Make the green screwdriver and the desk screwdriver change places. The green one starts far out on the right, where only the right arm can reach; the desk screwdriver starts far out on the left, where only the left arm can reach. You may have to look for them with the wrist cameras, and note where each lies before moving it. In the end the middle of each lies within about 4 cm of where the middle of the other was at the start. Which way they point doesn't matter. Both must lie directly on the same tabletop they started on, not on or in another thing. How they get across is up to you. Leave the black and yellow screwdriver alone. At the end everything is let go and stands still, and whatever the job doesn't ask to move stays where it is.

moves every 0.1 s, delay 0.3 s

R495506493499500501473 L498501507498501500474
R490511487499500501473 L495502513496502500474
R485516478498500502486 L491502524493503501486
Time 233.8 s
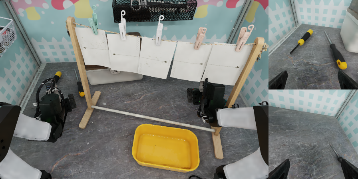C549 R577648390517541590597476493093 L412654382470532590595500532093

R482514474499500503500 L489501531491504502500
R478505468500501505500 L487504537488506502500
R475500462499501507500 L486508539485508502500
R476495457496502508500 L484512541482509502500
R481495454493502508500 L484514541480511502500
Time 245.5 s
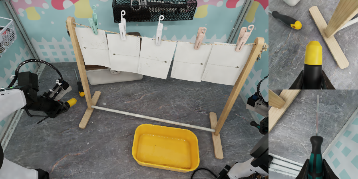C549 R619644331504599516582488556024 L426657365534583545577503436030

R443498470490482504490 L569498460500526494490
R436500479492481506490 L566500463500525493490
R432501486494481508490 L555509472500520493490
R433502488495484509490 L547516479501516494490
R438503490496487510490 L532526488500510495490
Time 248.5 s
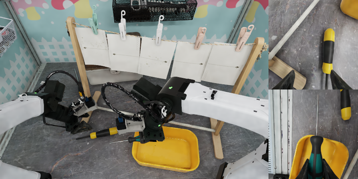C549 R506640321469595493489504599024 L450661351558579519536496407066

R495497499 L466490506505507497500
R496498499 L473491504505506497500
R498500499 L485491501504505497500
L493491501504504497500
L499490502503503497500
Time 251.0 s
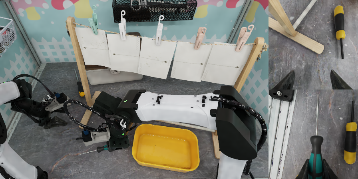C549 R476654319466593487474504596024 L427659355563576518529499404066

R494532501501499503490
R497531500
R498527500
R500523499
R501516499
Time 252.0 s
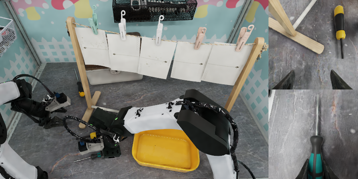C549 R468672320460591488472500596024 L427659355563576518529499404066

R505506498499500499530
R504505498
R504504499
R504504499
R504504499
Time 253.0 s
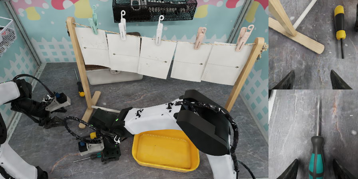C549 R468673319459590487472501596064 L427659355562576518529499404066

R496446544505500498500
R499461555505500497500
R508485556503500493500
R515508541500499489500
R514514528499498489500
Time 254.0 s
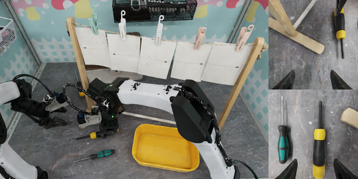C549 R467661340467594488473503596066 L427659355562576518529499404066

R501491505
R500492504
R500494503
R500496502
R500496501
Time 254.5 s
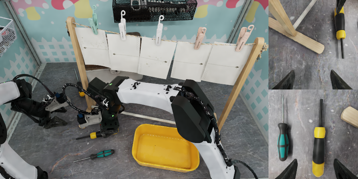C549 R468660341469594489472502596066 L427659355562576518529499404066

R499497501
R499497501
R499497501
R499498500
hold
hold
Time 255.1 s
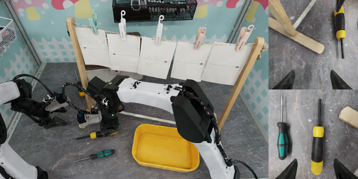C549 R468659341469595490472501596066 L427659355562576518529499404066

R499508501500502501500
R498518503500503501500
R498527502499503501500
R498534501499503500500
R498535501499503500500
R498536501499503499500
R499536500498503499500
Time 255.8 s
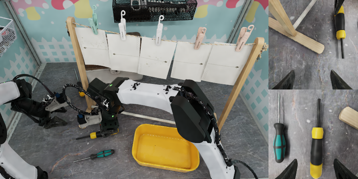C549 R467662342468594491472500596066 L427659355562576518529499404066

R500535499498502498500
R501528499498502498500
R501522499498502498500
R502519498498502498500
R503518497498502498500
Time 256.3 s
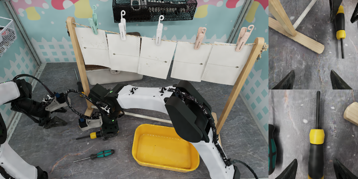C549 R466669342467594492473499596066 L427659355562576518529499404066

R504518497498502497460
R505518497498502497460
R504515498498502497460
R504513498498501498470
R504513498498501498471
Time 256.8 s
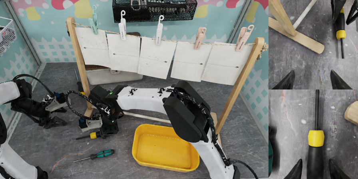C549 R466670342466594492473499596039 L427659355562576518529499404066

R504512497498500498471
R504501497498500497490
R504489497498500497490
R507468497499500497490
R509448497499500497490
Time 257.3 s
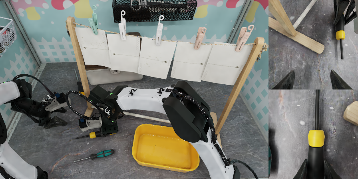C549 R465671343465593492475499597030 L427659355562576518529499404066

R518429495500501498490
R525413495502502500490
R543411491504503500490
R554410490505504500490
R565424488506505500490
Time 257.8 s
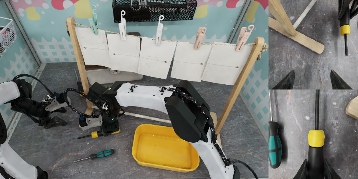C549 R469665341472595489475504597030 L427659355562576518529499404066

R573441485505506497490
R578457482504506495490 L510500493500500502500
R577463483504506496490 L520499487499500503500
R577466483506505497490 L536499476498500506500
R577468483507505498490 L546496469498500507500
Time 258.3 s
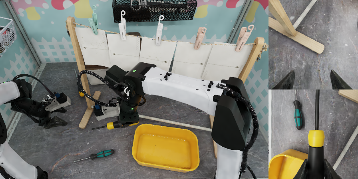C549 R491642338475597495482501598030 L427659355562576518529499404066

R576472482507504498490 L551497463498499508500
R576476481507504497490 L552499461498497509500
R576481480507505497490 L551503458498495508500
R577484478507505496490 L550504457498493508500
R572486478507504496490 L543505462499491506500
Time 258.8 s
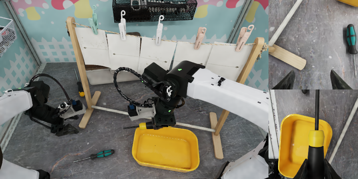C549 R521635333482598501494498600030 L444658344558581512523498403066

R566488478507503495490 L538505466500490505500
R553490480506501495490 L527505476501489503500
R544492482505500496490 L520504483502489502500
R527492487503498497490 L510502496503489501500
R514492490503496498490 L505500504503491500500
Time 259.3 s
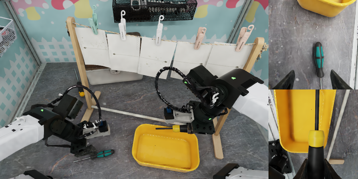C549 R549633327487599510507491599030 L465660323550586506518497402066

R505492492502495499490 L502499508504493499500
R503492493503496500490 L501499507504496498500
R502492494503496501490 L502499506504498498500
R502492494503497501490 L502499505504499498500
R501493495503497501490 L502499504503499498500
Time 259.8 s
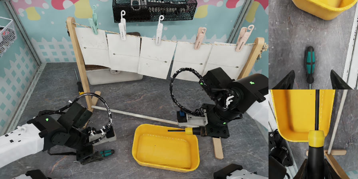C549 R557633325491599512510489599030 L469661320546588509526496404066

R501495497 L502499503
R500496499
R499497501
R499497502
R499497502
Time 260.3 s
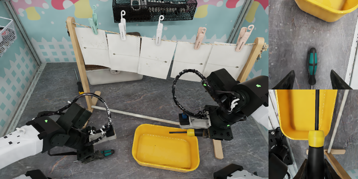C549 R558632323490599513506487599030 L469660321548587513528499404066

R499497502
R499498502
hold
hold
hold
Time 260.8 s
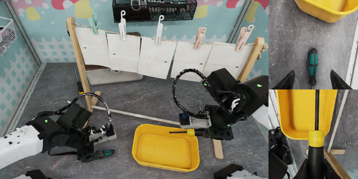C549 R558631323490599514506487599030 L469660321548587513528499404066

R511501497500503499490 L501510499500502501500
R522501494501505498490 L502520499500504501500
R538502489501508495490 L502528499500504501500
R548504484501508493490 L503530501501503500500
R553508482497508491490 L505524504502503498500
R553509482495507490490 L506520506503502497500
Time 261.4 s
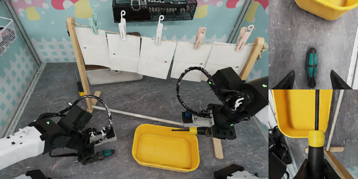C549 R561630324491598517511484598029 L469664320547588512527498404066

R554507486492506490490 L507514506503502497500
R556505488491505491490 L507512506503502497500
R500500500500500500490 L500500500500500500500
R500500500500500500490 L500500500
R493499501 L497495496
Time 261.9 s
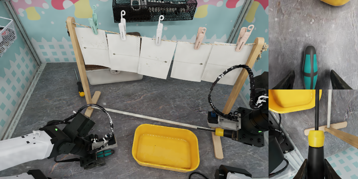C549 R583629320504598519531480593029 L469674320546588511526498403066

R509501496500508500490 L498495497
R503501498499503500490 L498495498
R501502498 L500496501
R501502498 L501495502
R500502498 L501495502
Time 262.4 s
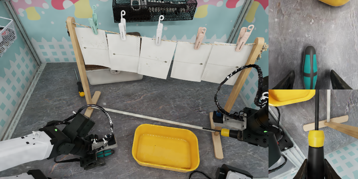C549 R585629320505598519533480592029 L469674320546588511526498403066

R511502498497502499490 L502496503500500500460
R522502497495504498490 L503497505501500500460
R540502496492507497490 L503498505501500500460
R551501495491507496490 L502499503500500500473
R562501496491506496490 L502499503500500500477
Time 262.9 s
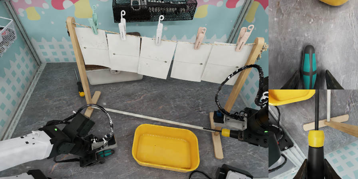C549 R587629320506598518535481592029 L468673320546588510526498403038

R568502498492504496490 L501499503500500500477
R566505512495504497490 L502499503500500500477
R561508524498504499490 L501499502
R544513544502504502490 L501499502
R531516557506506505490
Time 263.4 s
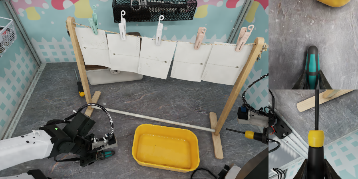C549 R608631319508600504550493586029 L469673320546588510526498403024

R513519567508508508490 L500493501
R501520573509510510490 L500487501
R492520575510511511490 L500477500
R489521575510512512490 L500469499
R487522574510513513490 L498470498
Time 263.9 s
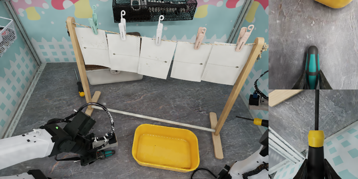C549 R623637337502600503554496584029 L469672320546588510526498403024

R487523574509513514490 L496474496
R488523569509513513490 L494487493
R488524563508512513490 L495496493
R489520550507510511490 L496500494
R491517542506508510490 L497500497
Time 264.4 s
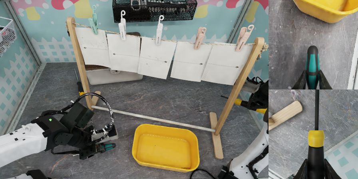C549 R619647365489599512562497578029 L470661322547587512526499403024

R493510527505506507490 L498499498
R494505517504504505490
R495501509502503504490
R495501506502502504490
R495501506501502503490
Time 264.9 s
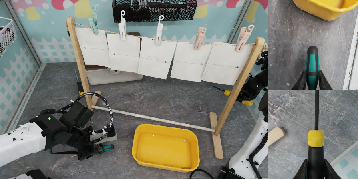C549 R617654381482597518568499573029 L469661321546588510526497403024

R495502505501501503490
R495503504501501503490
R497502503
R499501502
hold
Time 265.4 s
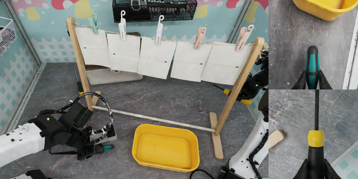C549 R616654382480596520570499572029 L469660321546588510526498403024

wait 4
R499506506 L494499507500495500490
R498513513501500501490 L487497513500491500490
R497522520502500502490 L477494523499484501490
R497528523503500503490 L471492529499479501490
R499529517503500502490 L465489535499475502490
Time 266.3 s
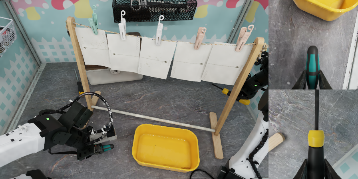C549 R615655383478595521570501571029 L468660321546588511528498404024

R501527511 L461487538499473502490
R501524505 L456487539498471502490
R499525500 L454489539497470502490
R498525498 L453490538496470502490
R498523497 L452490538497469502490
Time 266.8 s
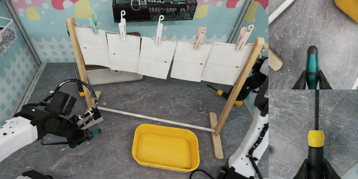C549 R615665390476594523570500572029 L455656334539588525556499417024

R498516497 L453489542497469502490
R498511497 L453489545497469502490
R497511495 L456490551497470502490
R497511494 L457491555497470502490
R497511493497500500533 L459493558498469502490
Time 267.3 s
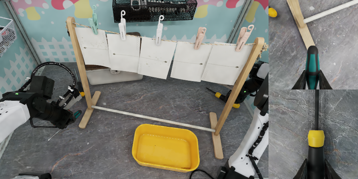C549 R615671391476594524570500572029 L435651351525590536585498447024

R497510492496500500533 L459495561498469502490
R498510492496500500528 L458496562499468502490
R500504495 L458497563500468502490
R501491497 L458499561500467502490
R501480497 L458501559500467502490
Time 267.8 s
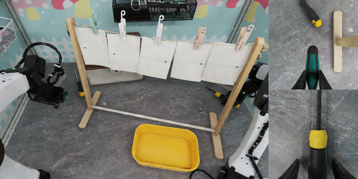C549 R614672391475594525570499572060 L419647373509592539598499481024

R500462493 L457505558500466502490
R500446490500500499500 L455508556500465502490
R496439478 L454513554501464502490
R493435467503501497500 L453517552501464502490
R489443466502500498500 L455527545502465502490
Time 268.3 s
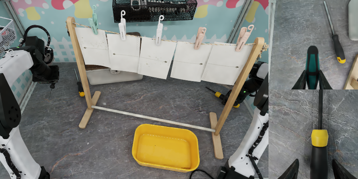C549 R614670390474594523570502572061 L404645399492590542598500518024

R486457465499499499500 L456535540502467503490
R491476476 L464545526501473502490
R494488483497499500500 L470550518500479502490
R497491489 L479549509500485502490
R499489491 L483543509502490503490
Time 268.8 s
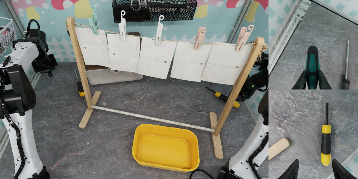C549 R611652382476594525570499571061 L388652421475588541584499554024

R500489492 L487537508503493503490
R500489493 L489537505502495503490
R500489494 L490536503500496503490
R501491496 L491535501500496503490
R501496497 L491528500499496503490
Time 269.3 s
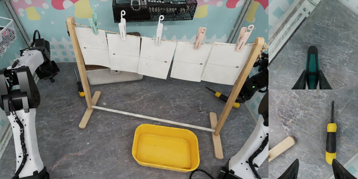C549 R609652380474594523570502571061 L384666424470588537577499564024

R502499499 L491522499499496503490
R502501500 L492517500499497503490
L492516499499497503490
L492516498499497502538
L492517498498497502538
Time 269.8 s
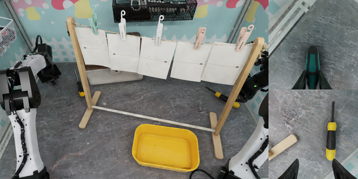C549 R609649378476594523570501572061 L383671424470588537576499565024

L493516497498497502531
L496513496498498501500
L498506497
L500506497
L501505496
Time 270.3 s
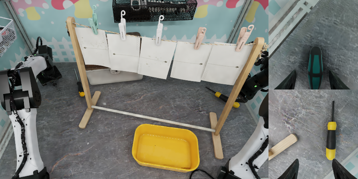C549 R609649378476594523570501572061 L382674425467587537575500566061

L502505496
L502505496
L501495496
L501485497
L502468496
L503451497
L510439497
L517436493
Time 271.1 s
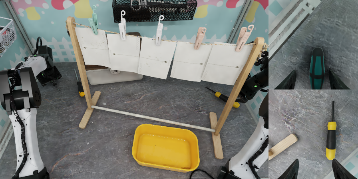C549 R609649378476594523570501572061 L381674424466587536574501567061

L522443487
L523440488504501501500
L520446495506502501500
L513456499506502502500
L507467501505501502500
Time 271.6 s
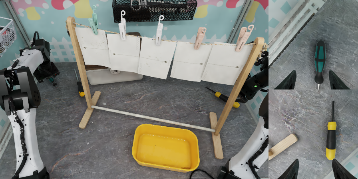C549 R609649378476594523570501572061 L383664420467590530573504568061

L505471501505501502500
L504470502505501502500
L504470503506501502500
L504470504506501502500
L504474505506501502500
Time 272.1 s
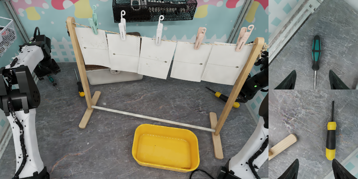C549 R609649378476594523570501572061 L386659419468590531574503567061

L502484504504500501500
L500495503
L499501502
L499502502
L499503502
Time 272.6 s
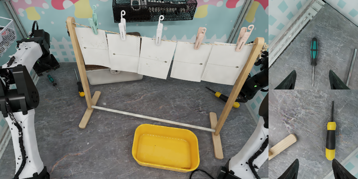C549 R610649378476594523570500572061 L388651419467587536574501567061

L499503501
L499505500
L499506500
L499506500
L499505500
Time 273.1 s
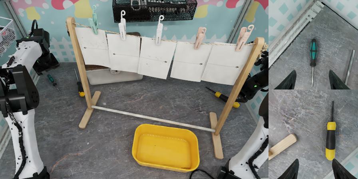C549 R610649378476594523570500572061 L387650420466587536574501567061

L499505500
L499505500
L499505500
L500505500
L500505500
L500504500
L500503500
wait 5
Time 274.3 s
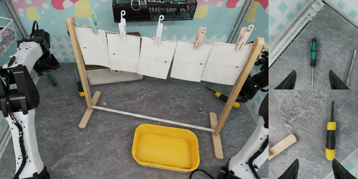C549 R610649378476594523570500572061 L387651420466587536574501567061

hold
hold
hold
hold
hold
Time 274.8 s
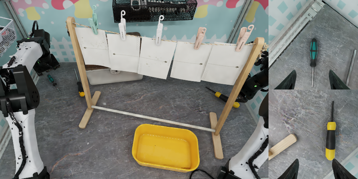C549 R610649378476594523570500572061 L387651420466587536574501567061

hold
hold
hold
hold
hold
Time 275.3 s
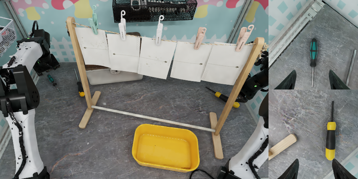C549 R610649378476594523570500572061 L387651420466587536574501567061

done
